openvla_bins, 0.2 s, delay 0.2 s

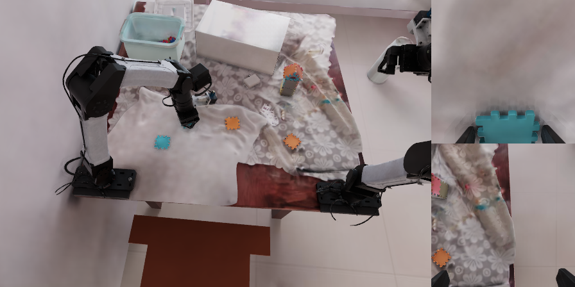R 497 -201 686, 2 -1 100, 100 6 -2, 95. L -104 -90 943, 1 43 90, 38 83 -40, 62. Camera 819, 1 -45 -89

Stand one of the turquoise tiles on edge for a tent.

128 128 128 128 128 128 255 128 128 128 128 127 128 115
